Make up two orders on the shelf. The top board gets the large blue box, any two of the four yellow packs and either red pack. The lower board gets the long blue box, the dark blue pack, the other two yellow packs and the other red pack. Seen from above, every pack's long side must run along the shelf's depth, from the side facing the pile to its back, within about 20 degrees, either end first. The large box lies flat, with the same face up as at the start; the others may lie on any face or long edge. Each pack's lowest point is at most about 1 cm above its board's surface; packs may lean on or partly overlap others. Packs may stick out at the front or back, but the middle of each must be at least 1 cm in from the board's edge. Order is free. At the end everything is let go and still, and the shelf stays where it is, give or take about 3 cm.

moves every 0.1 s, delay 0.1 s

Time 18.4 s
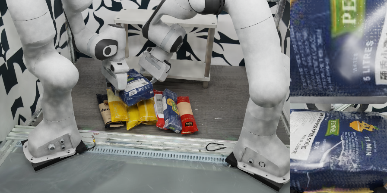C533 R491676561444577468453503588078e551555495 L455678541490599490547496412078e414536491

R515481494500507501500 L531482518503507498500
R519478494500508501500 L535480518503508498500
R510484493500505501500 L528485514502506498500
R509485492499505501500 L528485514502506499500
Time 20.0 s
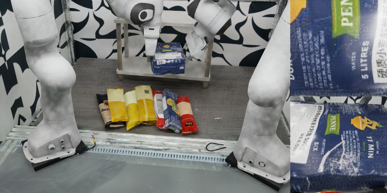C533 R537644563442581502499498600078e600537472 L497643563494600501501501400078e421537492

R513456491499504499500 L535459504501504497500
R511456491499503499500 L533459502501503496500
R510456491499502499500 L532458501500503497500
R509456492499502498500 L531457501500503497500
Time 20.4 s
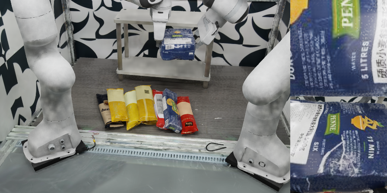C533 R548627562444583506507497600078e614539457 L507627565497600502494502400078e421537492

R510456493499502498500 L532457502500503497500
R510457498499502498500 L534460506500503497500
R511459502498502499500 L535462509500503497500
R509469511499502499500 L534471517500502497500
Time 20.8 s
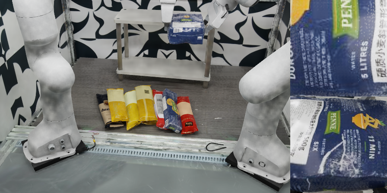C533 R557610562448585509511497599078e618541447 L517609567499600502489502401078e423537493

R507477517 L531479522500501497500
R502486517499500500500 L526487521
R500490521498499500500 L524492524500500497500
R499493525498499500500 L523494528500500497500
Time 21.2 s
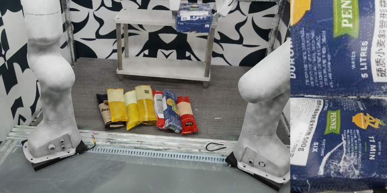C533 R564602570450586510514496599078e616540449 L524601576500600502487502401078e431540499

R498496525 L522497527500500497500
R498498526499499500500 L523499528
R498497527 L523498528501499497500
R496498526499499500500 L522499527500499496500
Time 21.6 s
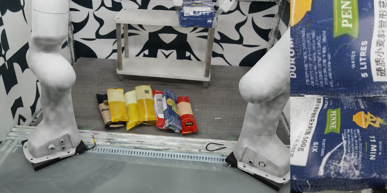C533 R569601582452587510515496599078e611538459 L529601588502600502486502401078e439544506

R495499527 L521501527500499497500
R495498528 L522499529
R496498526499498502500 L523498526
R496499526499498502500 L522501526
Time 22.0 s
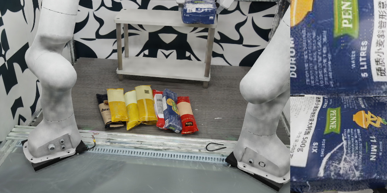C533 R573602594453588510515496599078e604537470 L533601600502600502487502401078e446551514

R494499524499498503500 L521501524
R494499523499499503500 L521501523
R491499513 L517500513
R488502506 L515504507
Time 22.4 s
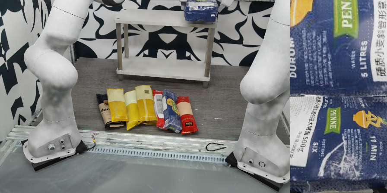C533 R577603605453588510515497599078e596538481 L537603611502600502487502401078e453560522

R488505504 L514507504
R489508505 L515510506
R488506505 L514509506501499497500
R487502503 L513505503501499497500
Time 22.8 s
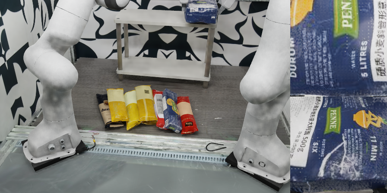C533 R578606607453588510515497599078e593539484 L538606613502600502486502401078e455564525

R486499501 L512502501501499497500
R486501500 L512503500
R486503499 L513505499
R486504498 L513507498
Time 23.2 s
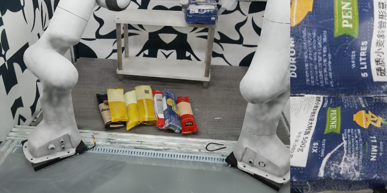C533 R578608609453588510515497599078e592539486 L538607615502600502487502401078e456565526

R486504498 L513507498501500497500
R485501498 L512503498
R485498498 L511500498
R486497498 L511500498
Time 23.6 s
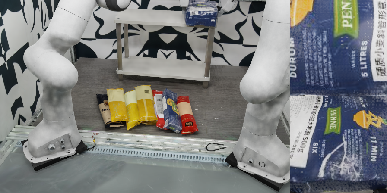C533 R578610609453588510515497599078e591539486 L539609615502600502486502401078e456565526

R486497498 L511500498
R486497498 L510500498
R486497498 L511500498
R486497498 L511500498
R486497498 L511500498
R486497498 L511500498
R486497498 L511500498
R486497498 L511500498
R486497498 L511500498
R492498497 L505500499
R498498496 L499500500
R503496495 L493498500
R509494495 L488496501
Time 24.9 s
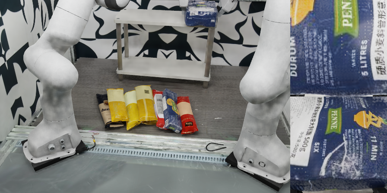C533 R578610608452587509514497599078e592539486 L538610615504600502486503401078e455563525

R512492494 L487493498
R512492491 L488492495
R503494481 L492494486
R498497473 L494497478
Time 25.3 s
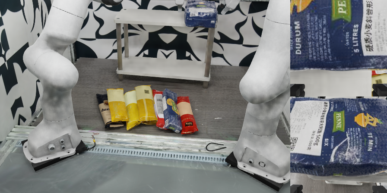C533 R582606605451587509514497599078e596538482 L533607614505600502487503401078e451558522

R494497454499502498500 L494500463500499500500
R494495441498504497500 L492501453500498500500
R501491430495514491500 L491507443501494500500
R511489429491524485500 L492514440501490500500
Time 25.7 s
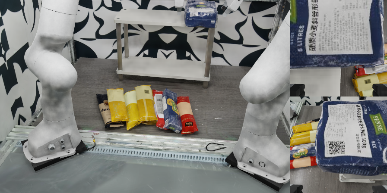C533 R580604586454589509520500598078e608537464 L531606597505600501489502401078e444549512

R515488444490527482500 L497528442501484499500
R515489459489527483500 L501535448501480499500
R517493477490523485500 L505545457502476499500
R514493483491520486500 L508550461502473499500
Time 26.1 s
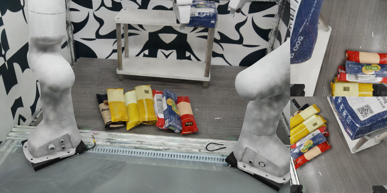C533 R587599565480598508556505583078e612541441 L531618574505600503515502401078e436542501

R512493487493517489500 L510554467502471498500
R511494489493514491500 L511555471501470498500
R508496493495510494500 L512555473501470498500
R506498496497506495500 L513555472501470498500
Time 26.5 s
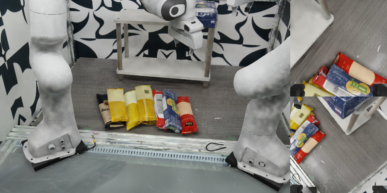C533 R591596560496600501574503567078e608540439 L535641560506600506557502418078e439543499

R503499498499503498500 L512554471502470498500
R502501498 L512554471502470499500
L512554472501470499500
L513554473501471498500
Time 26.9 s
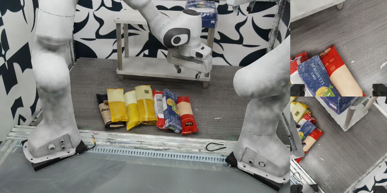C533 R592595559499600500577501564078e607540440 L540665547504600509588501452078e451548499

L512549476502474498500
L511544478502476498500
L509532483501481499500
L507525488501485499500
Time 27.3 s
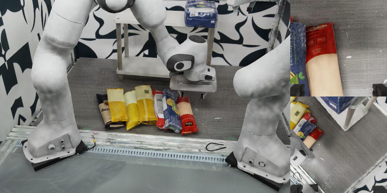C533 R592596559498600499577502564078e607540440 L545685536503599511599499488078e464557497

L505518493500489499500
L504515492500492500500
L502508496500495500500
L502502499
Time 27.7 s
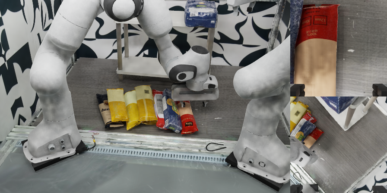C533 R592596559498600499577502564078e607540440 L546693532502599512600498503078e469561495

L501498501
L500499501
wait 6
L499503500500501501500
L498506500
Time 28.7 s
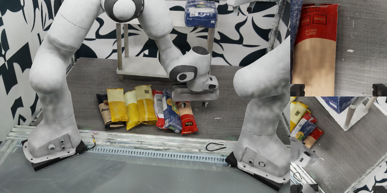C533 R592596559498600499577502564078e607540440 L547693532501599512600498504078e470562495

L498506500500501501500
L499507500
L500507501500500501500
L501507501
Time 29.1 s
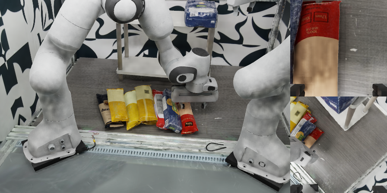C533 R592596559498600499577502564078e607540440 L546695532500599512600500503078e470563495

L501507501
L501509501
L501509501
L500500500
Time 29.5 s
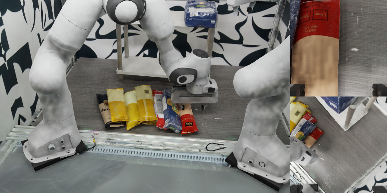C533 R592596559498600499577502564078e607540440 L546696532499599512600501503078e471563495

hold
hold
hold
L499503500
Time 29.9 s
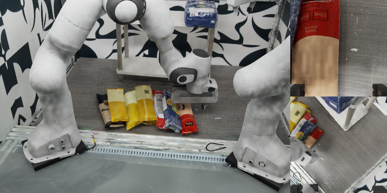C533 R592596559498600499577502564078e607540440 L546696532499599512600500503078e471563495

L499505500
L507505500
L514504500
L523503500
L526504500
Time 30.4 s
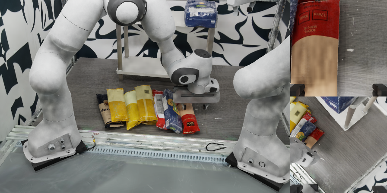C533 R592596559498600499577502564078e607540440 L549696532499599512600500503078e472565495

L524504500
L522504500
L514497499
L507490499
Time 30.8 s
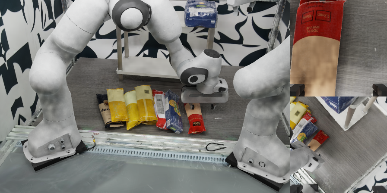C533 R592596559498600499577502564078e607540440 L557696533499599512600500503078e475568495

L492491484502499500500
L480495470505497501500
L473499460507497501500
L476499464507497500500
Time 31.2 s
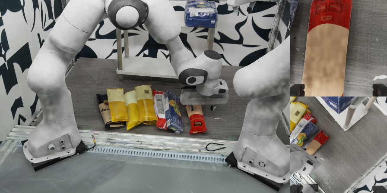C533 R592596559498600499577502564078e607540440 L553693524498599516600501506078e473565490

L486497484504498500500
L495498498
L501499506
L501500503
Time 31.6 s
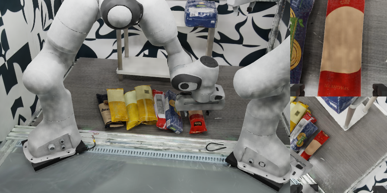C533 R592596559498600499577502564078e607540440 L548693517497598521600501508078e471562483

L502501499
hold
hold
hold
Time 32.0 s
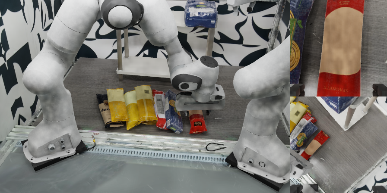C533 R592596559498600499577502564078e607540440 L548693517497598521600501508078e471562483

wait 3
L500503500499503499500
L500506501499506499500
L500506502500505499500
L500506501
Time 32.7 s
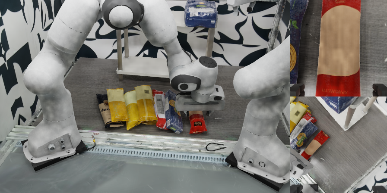C533 R592596559498600499577502564078e607540440 L549694518499598520600500503078e471562484

L501506499500502500500
L500506500
L500506501
L501506500
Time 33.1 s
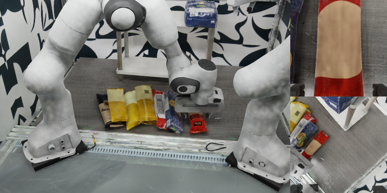C533 R592596559498600499577502564078e607540440 L549697518500598520600500501078e473564484

L501505499
L501507500
L500507501
L500506500
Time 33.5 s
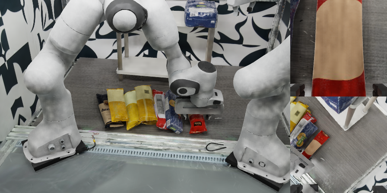C533 R592596559498600499577502564078e607540440 L549699518500598520600500500078e474565484

L501506499
L501506499
L501505500
L500503500
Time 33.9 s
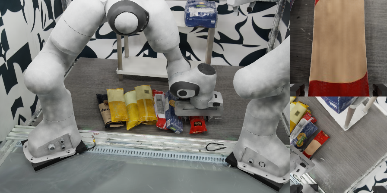C533 R592596559498600499577502564078e607540440 L549702518500598520600500500078e475567484

hold
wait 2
L500500500500500499460
L500500500500501499460
L500500500500501500460
